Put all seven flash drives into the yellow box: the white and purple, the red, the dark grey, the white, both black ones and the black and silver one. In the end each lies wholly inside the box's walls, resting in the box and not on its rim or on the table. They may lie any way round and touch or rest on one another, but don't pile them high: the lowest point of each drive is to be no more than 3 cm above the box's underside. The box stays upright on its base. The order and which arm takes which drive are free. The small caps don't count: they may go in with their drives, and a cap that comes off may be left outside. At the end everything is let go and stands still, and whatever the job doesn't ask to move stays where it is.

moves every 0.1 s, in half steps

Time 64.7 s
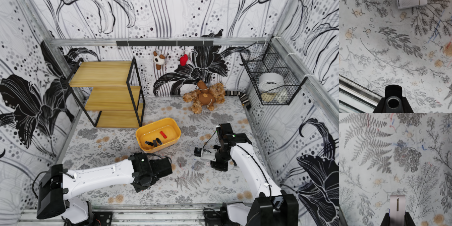C551 R543697326480598507523498597016 L466699309489598517586501551018

R502496480491496497490 L494482497497508500490
R500496492 L503482500498506496490
R501496496 L507482498500506494490
R500496497 L508482500501506493490
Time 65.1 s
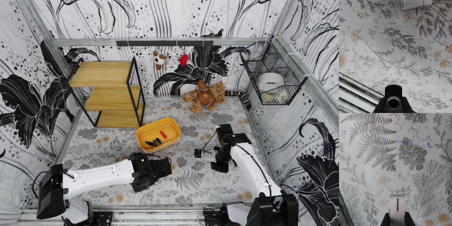C551 R543697325481598504523500597016 L465699308487598516587503550018

R500496497 L508484500501504493490
R500496497 L510484501501504493490
R500496497 L510482501501504493490
R499496499 L509484503501504493490
R499494499 L509484503501504493490
R499496499 L509482503501504493490
R499496499 L510484501501504493490
R499494499 L510482501501504493490
R499496499 L510482501501504493490
R499496501 L518482531501508493490
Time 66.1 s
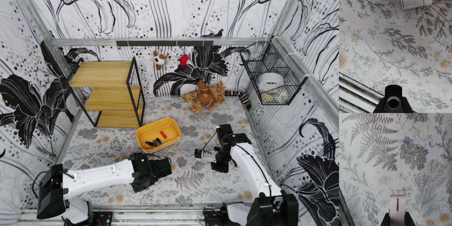C551 R543697324481598504523501597016 L465698308487598516587503549018

R499494501 L527482559501514493490
R499494501 L530484564501516493490
R499494501 L533490573500520494490
R499494501 L537492577500524494490
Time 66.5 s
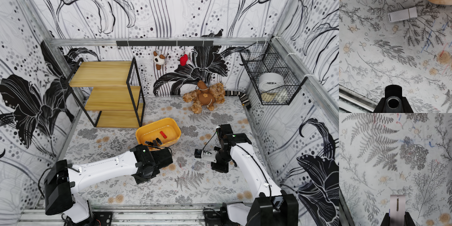C551 R543697324481598504523501597016 L467698317488598516589504545018

R499494501 L544490590501526493490
R499494501 L546490594503526491490
R499496501 L546490594503528491490
L544488592503528491490
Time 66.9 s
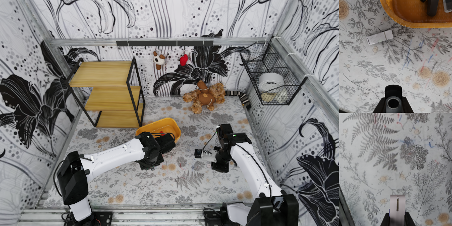C551 R543697324481598504522501598016 L471698331489598517592504538018

L546488594503528491490
L544490592501528493490
L544490590500528492490
L540490588498528493490
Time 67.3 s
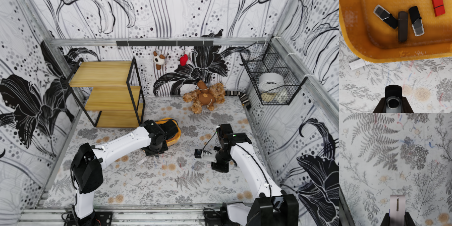C551 R543697324481598504522501598016 L476698344491598519595502530018

L539490587497528494490
L537490585497528494490
L536492584498528496490
L533494581498526496490
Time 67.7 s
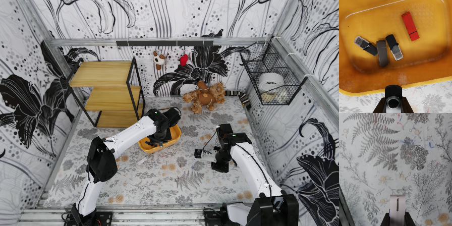C551 R543697324481598504522501598016 L482698361494598520598502519018

L533494581498526496490
L533498581504526490490
L529504580508528486490
L524506570512526484490
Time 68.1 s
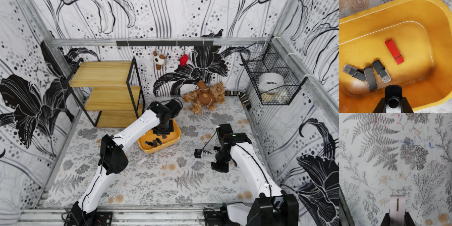C551 R543697324481598504522501598016 L485699373497598522599500510018

L534516577515526481490
L546528582519526480490
L548540585519526480490
L544556573515526484490
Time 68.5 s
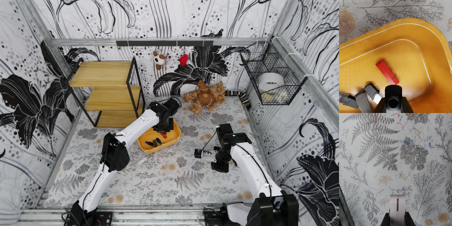C551 R543697324481598504522501598016 L487706382503596526600497501018

L539566560511526488490
L534568546505524491490
L529564533503520494490
L525556526501514493490
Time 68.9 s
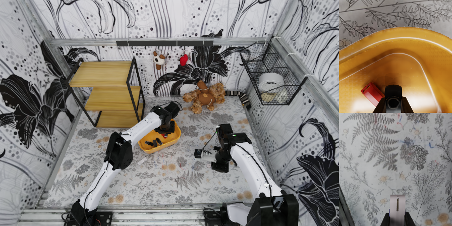C551 R543697324481598504522501598016 L488718386504597525600498492018

L523526525504510490517
L523510525505508489517
L520510522505506489514
L517508519504506490500
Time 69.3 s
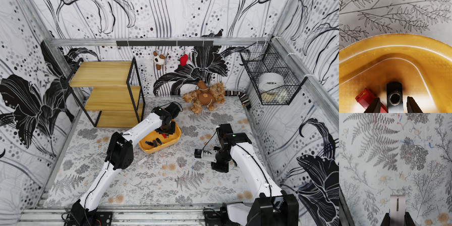C551 R543697324481598504522501598016 L490719387505596526600497491033

L514508517503504491500
L513508515503504491500
L513506515503504491500
L513506515501504493500
L513468515507510490500
L513428515511514488500
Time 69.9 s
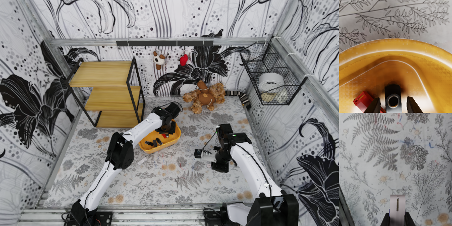C551 R543697324481598504522501598016 L490719387505596526599497489033

L503388500511526491510
L494346489513536493510
L500350494514530488506
L488368480507530493500
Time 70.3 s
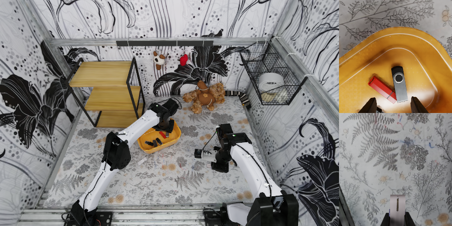C551 R543697324481598504522501598016 L487708385506596526598500478043

L477402464497530500500
L475434460492526503500
L466450448496528499500
L461456440501530493500
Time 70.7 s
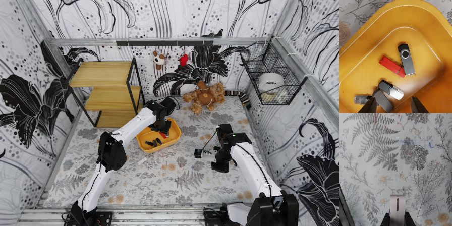C551 R543697324481598504522501598016 L480705376501598517594505467043

L458450437510532487500
L491434480519526477500
L503436491525528471500
L498452484523530473500
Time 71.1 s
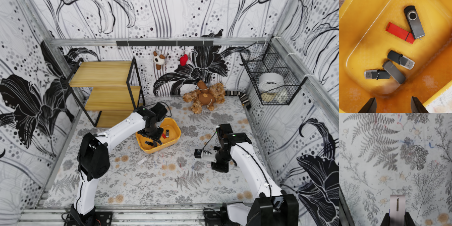C551 R543697324481598504522501598016 L472702365503598517590504457043

L479466461519532477500
L494456480518526478500
L500448486522528474500
L497454480522530474500
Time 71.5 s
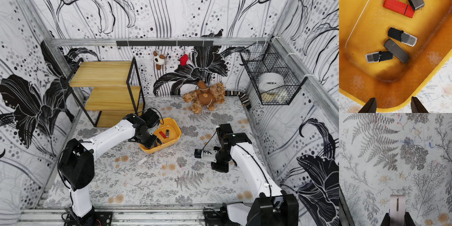C551 R543697324481598504522501598016 L465702357508598518585503447043

L478464457518532478500
L491460475517526480500
L498470482519528477500
L494488477518532476500
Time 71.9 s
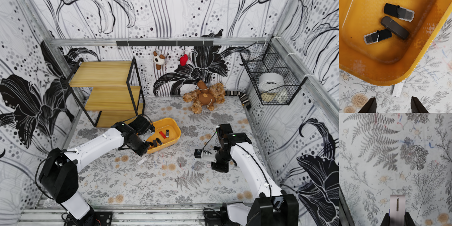C551 R543697324481598504522501598016 L458702348512598519579503439043

L485502464515534478500
L498488482515528478500
L520490505519526477500
L529498519519524477500
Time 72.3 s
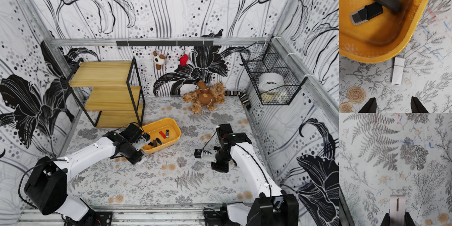C551 R543697324481598504522501598016 L453706341515597517572501431043

L527510518515522478500
L526504519515520478500
L530496523515518478500
L532494522517516480500
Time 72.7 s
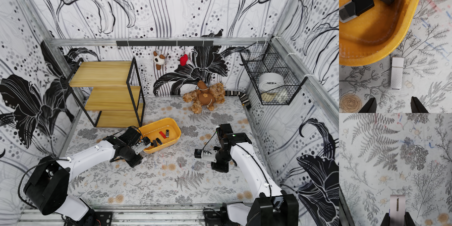C551 R543697324481598504522501598016 L452712341518597517567500426043

L530492521515514481500
L529494519512512481500
L527492518512512481500
L526494519512512481500
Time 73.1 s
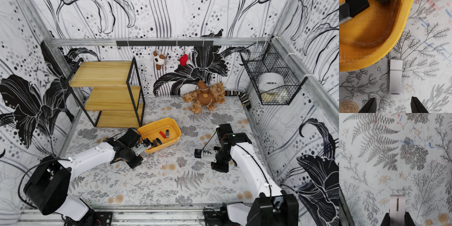C551 R543697324481598504522501598016 L452714340520596518565501424043

L524490518511512483500
L526484519510510484500
L527480521510508484500
L527480521510508484500
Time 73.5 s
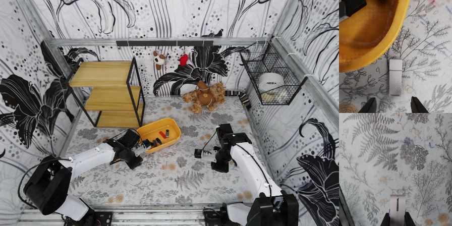C551 R543697324481598504522501598016 L452715340521596518564500423043

L527480521510506484500
L526480519510506484500
L526482519508506486500
L524482518508506486500
L524482518508506486500
L524482518508506486500
L524482518508506486500
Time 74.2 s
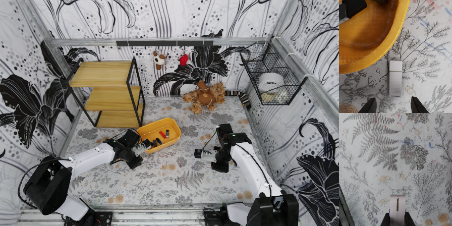C551 R543697324481598504522501598016 L453715341522596519564500423043

L524482518508506486500
L522482515508506489500
L516486512507504490500
L510488510506502494500
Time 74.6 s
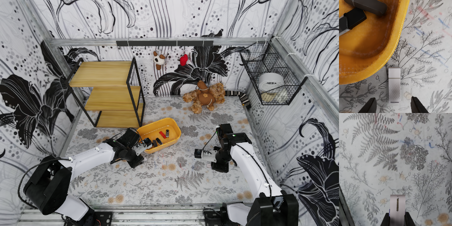C551 R543697324481598504522501598016 L455714342526594520562499422043

L507490507
L504490504
L504490504
L504490504
L504492504
L504492504
L503492503
L503492503
L503492503
L503492503
L503492503
R478500520500508500490 L504498504503506497500
R456500541500514500490 L504506504501510499500
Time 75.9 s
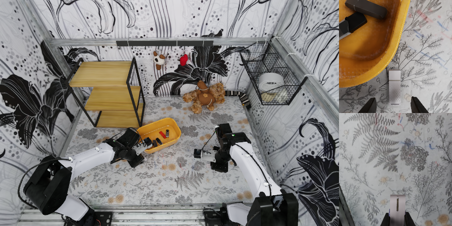C551 R541697325481598502521502598016 L455713343528594521561500421043

R453500546501516501490 L504508504501512499500
R450500558503522500490 L504516501500514500500
R449498562504528501490 L503526500499514499500
R439498569503528500490 L503532500497516500500
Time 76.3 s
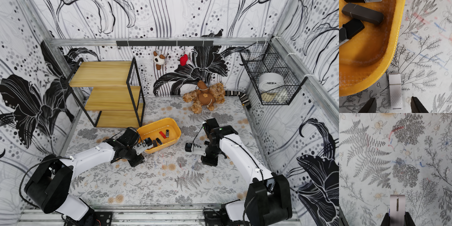C551 R532697332481598502526503596016 L456715344530593520556500417043

R436498572504532501490 L501534499497512500500
R436498572504532501490 L503532500499508501500
R436498572506532500490 L503530500
R436500572506532500490 L503526500
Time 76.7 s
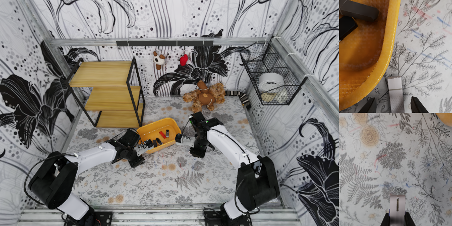C551 R521697342482598504536503593016 L456718344530593519553500415043

R436500572503532500490 L501524499
R438500571503532500490 L500522497
R436500572503532500490 L500522497
R436500569503532500490 L498524496
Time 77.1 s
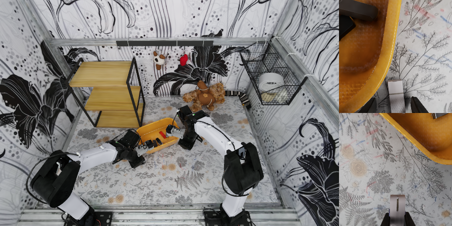C551 R510697353483598507547502588016 L456720344531593520553500415043

R438500568503530500490 L500524494
R439502564501530499490 L500524494
R440504562501530499490 L500524494
R442504561500530497490 L500522494
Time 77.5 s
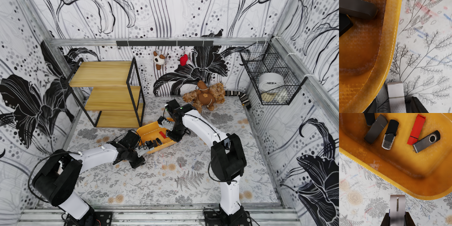C551 R500697362483598510555501583016 L456721344531593520553500415043

R443510559499530499490 L498520493496500502460
R443512559497530497490 L497522492494500503460
R446516556497530497490 L496522490494500503478
R449532551497530497490 L493518490494500506491
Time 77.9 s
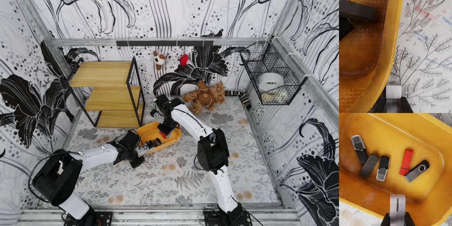C551 R488697374484598513565501576016 L457721345532592520553500415017

R454550545496530496490 L493514490494500506491
R460560542496528496490 L493512490493500504491
R470574535497528494490 L493496490493500504490
R482584524498528496490 L493478490494500506490
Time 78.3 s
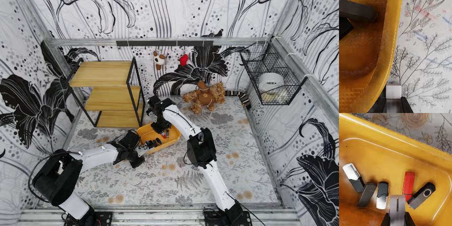C551 R481706379486598512573502568016 L457721345532593520552500415017

R489586520500526497490 L494464489494500506490
R491578521503520500490 L496436493
R493572521506514500490 L499410499
R495564517506510500490 L500398500
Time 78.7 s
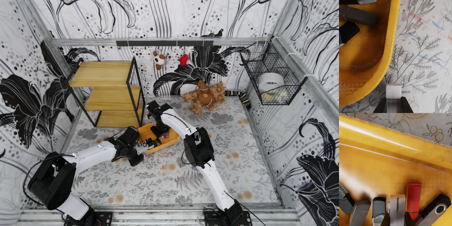C551 R480716380489599512578502562016 L457713344531593519552500415017

R496544516506508500519 L496398496
R495528517506506500519 L491404489
R497520514506506500516 L487420485494500503490
R499518510 L487448485494500503490
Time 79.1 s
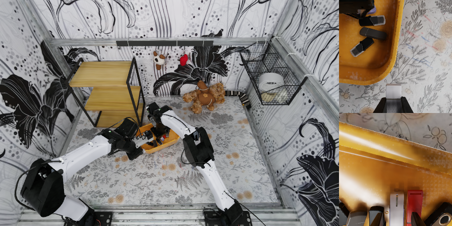C551 R479719381488598513579501561034 L458699346532593520552501415017

R500516508 L488474483494500503490
R504488504501504499511 L491488486494500503490
R507458501501504499511 L497488492
R510434501501504499506 L500486497
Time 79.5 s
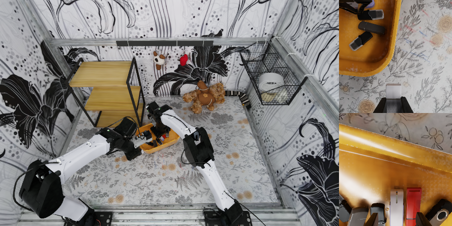C551 R479716381488598513579501561044 L456698344530594517553499415017

R524420492 L501486499
R539422479 L503484500
R555420469 L503484500
R545428479 L503484500
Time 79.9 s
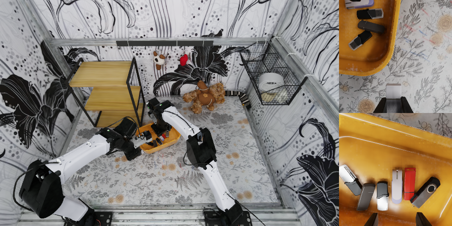C551 R482706377489599512579501561044 L456698343530594517553499415017

R555436478 L501484501
R570452470 L503484503
R583460460 L503486503
R558458483509500503500 L503488500
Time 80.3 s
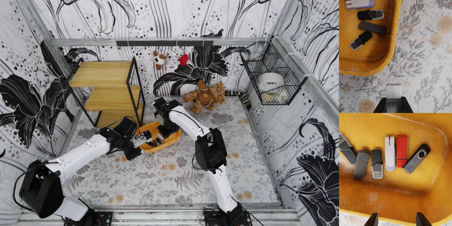C551 R493700370492599509580501560044 L456698344530594517553499415017

R553462488513500507500 L503488500
R558472483511500505500 L503488500
R574484466507500504500 L503488500
R556478482510500504500 L503488500
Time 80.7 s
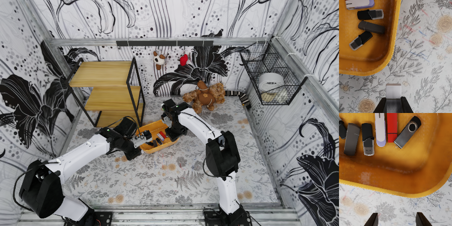C551 R502698364492599510580501560044 L456698344530594517553499415017

R553476485513500507500 L501488501
R555480480511498505500 L501490501
R571486466509498505500 L503492500
R556482479509500505500 L501494499
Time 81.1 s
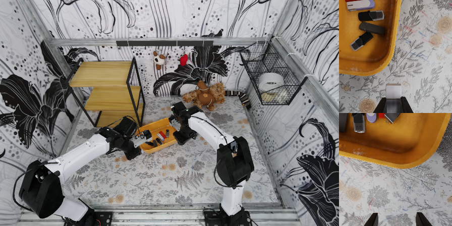C551 R512697358491599511580501560044 L456697344530594517553499415017

R556482479509500505500 L501494499
R557484475509498505500 L501494499
R570490459507498504500 L501494499
R556488471507498504500 L501494499
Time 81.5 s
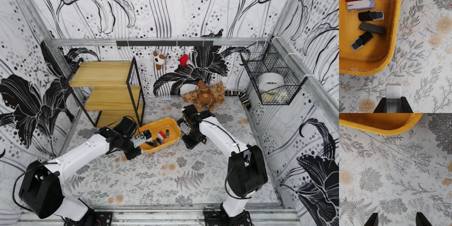C551 R522695352490599511581501559044 L456697344530594517553499415017

R555486475507498504500 L500496500
R559490470507496504500
R567496459503496503500
R557492466506498503500
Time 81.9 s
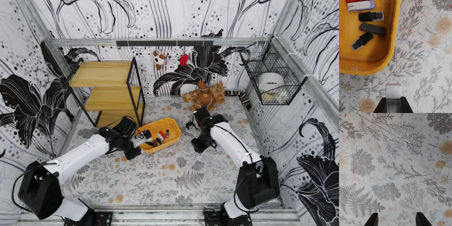C551 R531694347490599513581501559044 L456696344530594518552499415017

R546492472506496503500
R540498472
R539500471
R535500475
